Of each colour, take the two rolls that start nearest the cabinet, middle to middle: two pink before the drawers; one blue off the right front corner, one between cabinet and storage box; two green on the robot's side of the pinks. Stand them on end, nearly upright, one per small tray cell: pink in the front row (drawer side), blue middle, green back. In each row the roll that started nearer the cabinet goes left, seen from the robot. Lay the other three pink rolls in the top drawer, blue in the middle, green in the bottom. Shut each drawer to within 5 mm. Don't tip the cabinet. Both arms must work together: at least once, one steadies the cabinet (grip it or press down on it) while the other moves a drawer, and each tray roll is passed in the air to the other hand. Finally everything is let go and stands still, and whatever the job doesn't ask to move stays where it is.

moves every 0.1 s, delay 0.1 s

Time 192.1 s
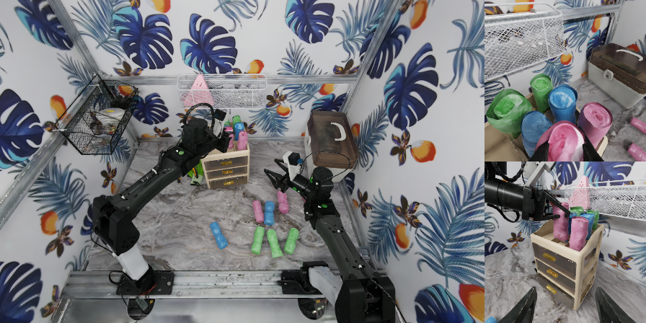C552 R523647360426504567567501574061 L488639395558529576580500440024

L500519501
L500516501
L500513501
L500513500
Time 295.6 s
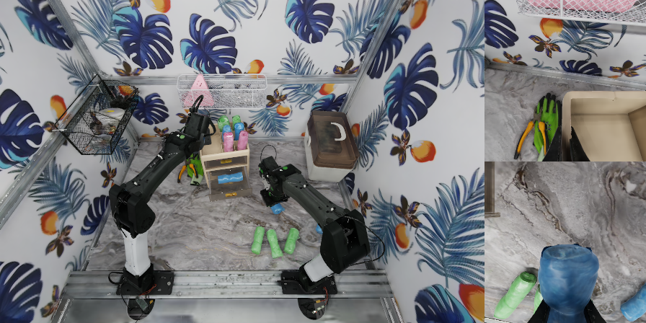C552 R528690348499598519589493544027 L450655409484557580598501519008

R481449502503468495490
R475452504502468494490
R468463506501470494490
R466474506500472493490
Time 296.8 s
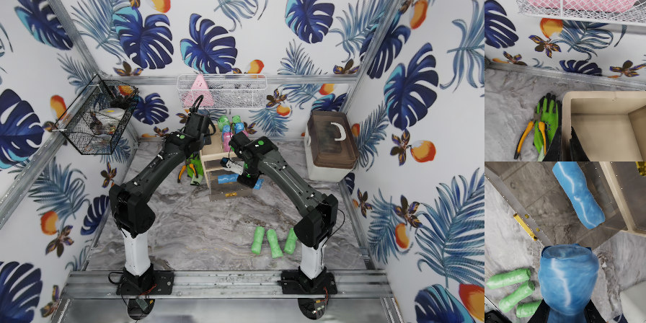C552 R501670358492597523535481592027 L450655409484557580598501519008

R476504510503477498490
R478503510504478499490
R478501511504479500490
R477500511504479501490
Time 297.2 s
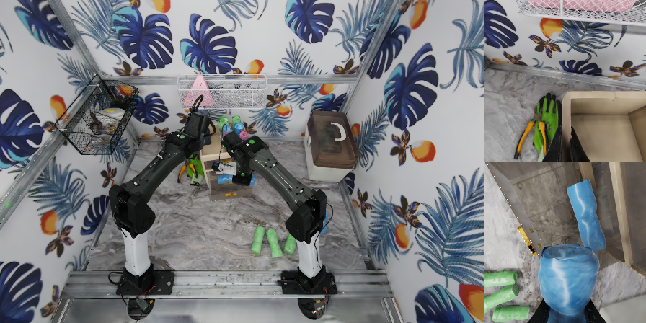C552 R496672361491597524515478596027 L450655409484557580598501519008

R477502510503480501490
R479503508503482501490
R481501507503484502490
R482501506502485502490
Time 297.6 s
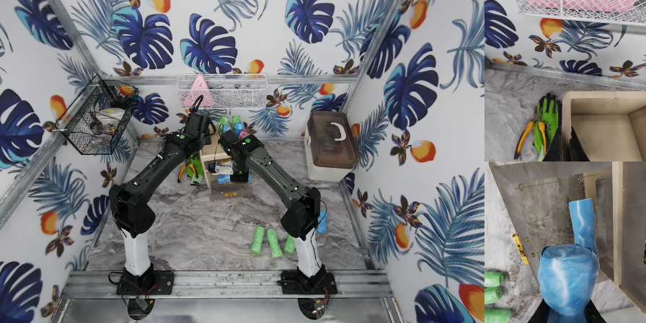C552 R492674364489596524500476597027 L450655409484557580598501519008

R482499506502486502490
R482500506502487502490
R483501505502487502490
R486501503501490502490
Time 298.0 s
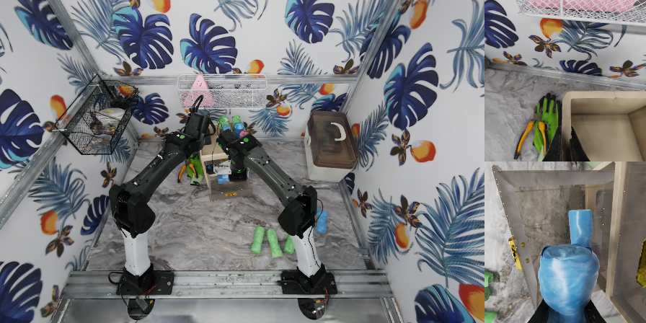C552 R490675366487596524490475596027 L450655409484557580598501519008

R487499502501492502490
R488498501501494503490
R489498500501496503490
R490498500500496503490
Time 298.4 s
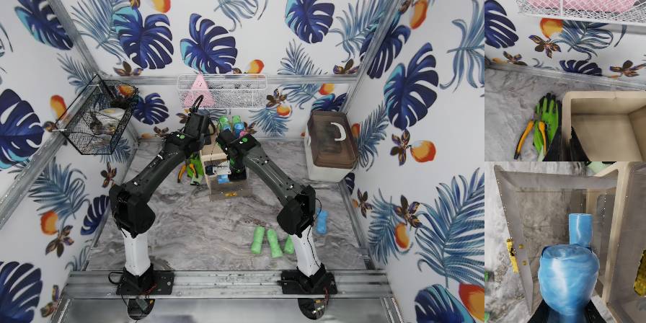C552 R489675367486596524486474596027 L450655409484557580598501519008

R491499500500497502490
R491499499500497502490
R491499499500497502490
R491499499500497502490
R491499499500497502490
R491499499500497502490
R492499499500497502490
R495500500
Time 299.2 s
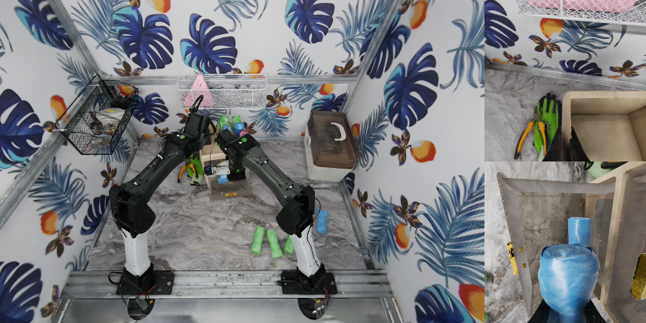C552 R487674366484596524485474595027 L450655409484557580598501519008

R498500501
hold
hold
hold
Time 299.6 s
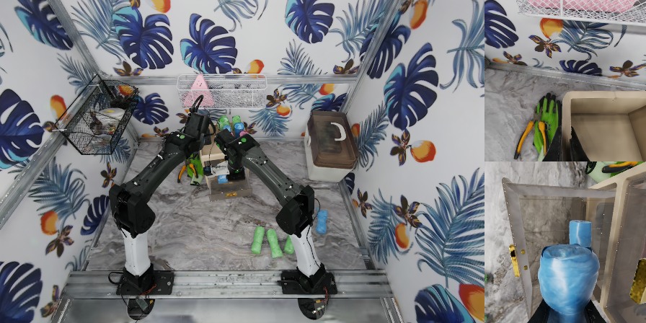C552 R487674366484596524484474595027 L450655409484557580598501519008

hold
hold
hold
hold
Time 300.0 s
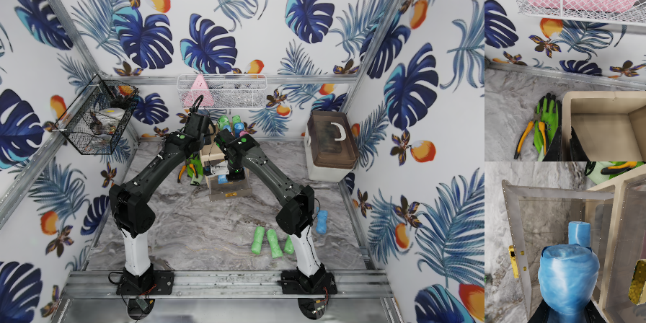C552 R486674366483596524484473595027 L450655409484557580598501519008

hold
R501506500498500500490
R501512499496500499490
R502525498493500499490
R503537496490499498490
R504540497490500497490
R503536499491500498490
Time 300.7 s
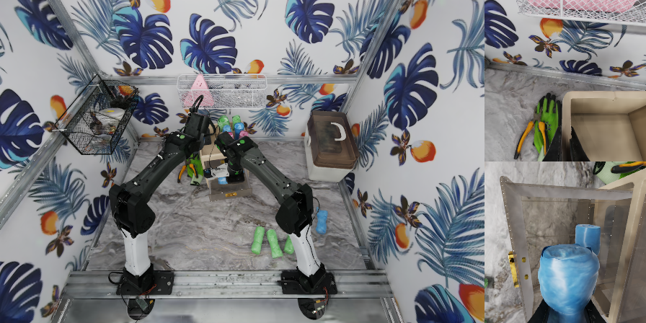C552 R487683366484597516483481597027 L450655409484557580598501519008

R500528502495500499490
R500523503
R500516508504500501490
R500511512509500502490
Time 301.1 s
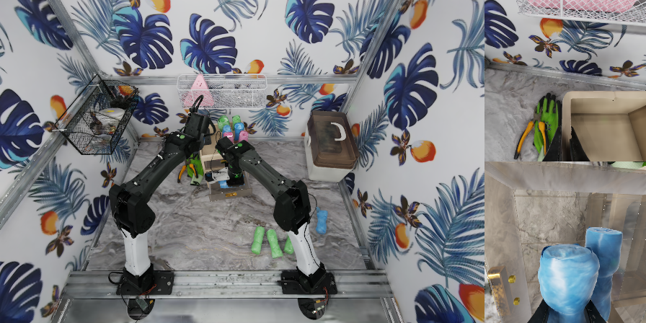C552 R486690367484598514483484597027 L450655409484557580598501519008

R500505511509500502490
R500490515513500503490
R500480516515500504490
R502481515515501503490
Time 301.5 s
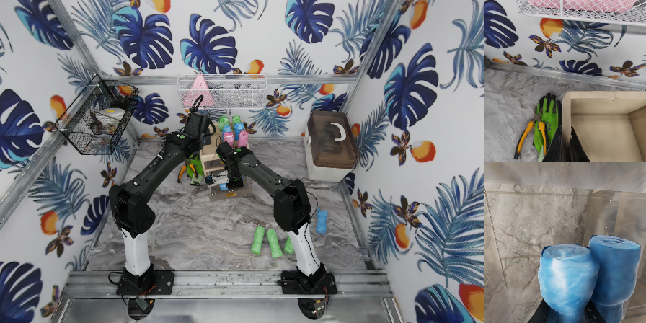C552 R485696370483597519482478596027 L450655409484557580598501519008

R502482514515501502490
R502483511513501502490
R502483511513501502490
R503482511513501502490
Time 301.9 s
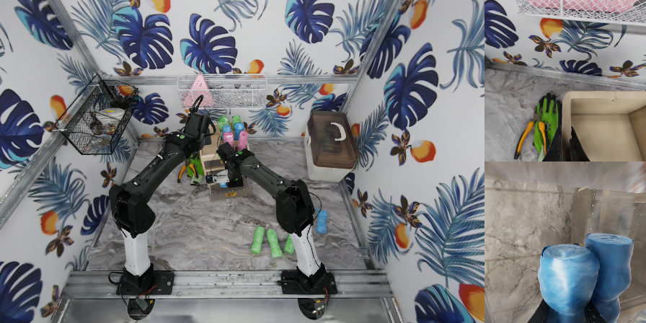C552 R485696373482595527483470594027 L450655409484557580598501519008

R503481510511501502517
R503481507509501502517
R503481505507501502515
R504483502506501501500
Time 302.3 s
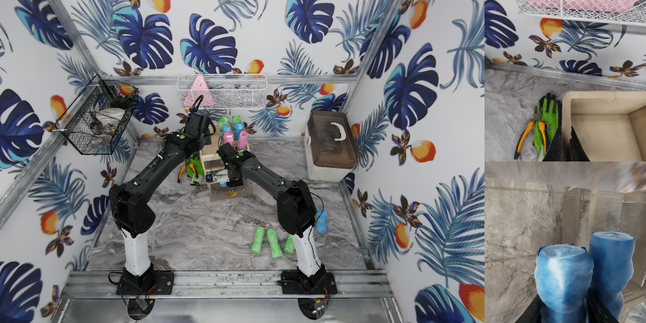C552 R484695375481593533483464592042 L450655409484557580598501519008

R506486500504501500500
R506487499504501500500
R506487499504501500500
R506487499503501500500
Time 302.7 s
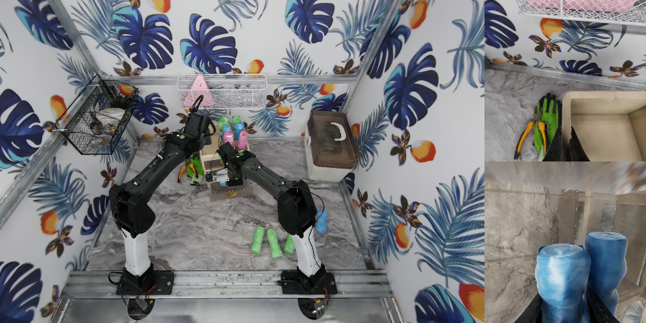C552 R484695376480592533483463591042 L450655409484557580598501519008

R506487499503501500500
R506487499503501500500
R506487498503501500500
R506487499503501500500
R506487499503501500500
R506487498503501500500
R505487498503501500500
R505487498503501500500
R506487498503501500500
R506487499503501500500
R506487499503501500500
R506487498503501500500
R505487498503501500500
R506487498503501500500
R506487499503501500500
R506487499503501500500
R506487498503501500500
R505487498503501500500
R506487498503501500500
R506487499503501500500
R506487499503501500500
R506487498503501500500
R505487498503501500500
R506481496503501500500
R507475493503501500500
R509461487503503500500
R511447482503503501500
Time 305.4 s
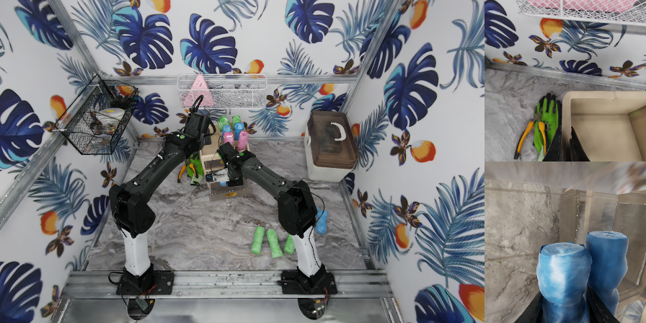C552 R485693375481593533482464592042 L450655409484557580598501519008

R516439480503510502517
R523439479502516502517
R532446479499523502509
R538453479497528501500
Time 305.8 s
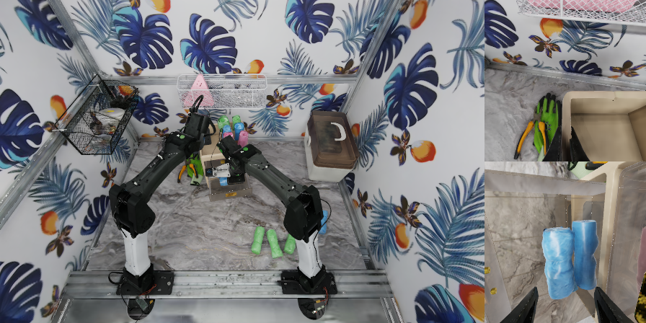C552 R488677371481591537492461592059 L450655409484557580598501519008

R542459479496530501500
R546460478496532501500
R550465477497531501500
R554468477498530502500
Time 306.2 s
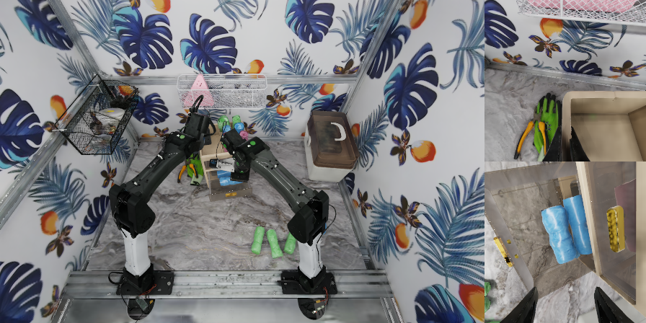C552 R497667366488592537517465592059 L450655409484557580598501519008

R548474479498525501500
R548481478498524501500
R549489477497524501500
R548493477498522500500
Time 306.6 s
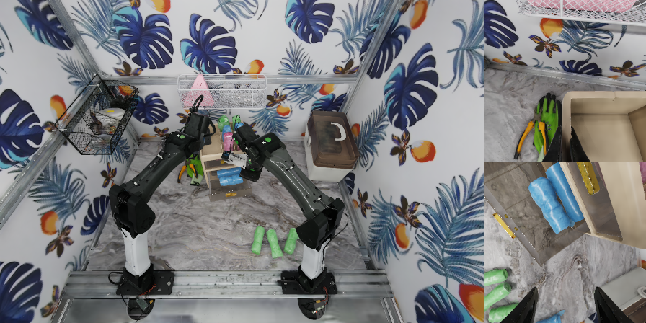C552 R509661362494593537538468587059 L450655409484557580598501519008

R549494477499522501500
R549497477500521501500
R550500477499522501500
R537500484500517501500
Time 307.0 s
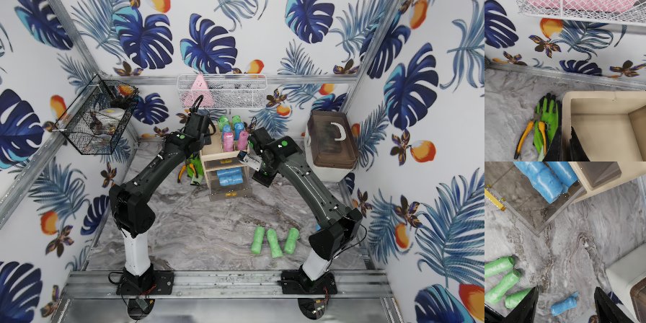C552 R523661356499594535555471579059 L450655409484557580598501519008

R535503485500516501500
R537509483500517501500
R544512480500519502500
R533505485502515502500
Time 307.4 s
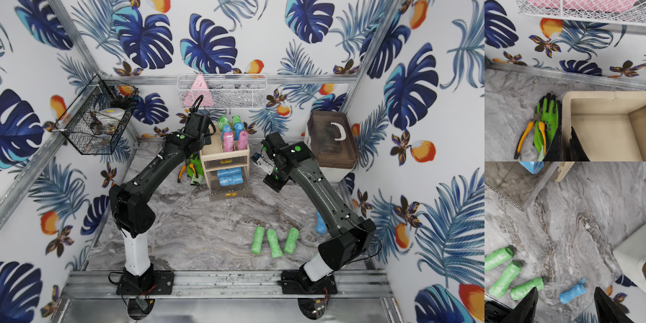C552 R535665352504595531567474570059 L450655409484557580598501519008

R530505487503515503500
R531510487502516503500
R536517483500518504500
R539518483500521504500
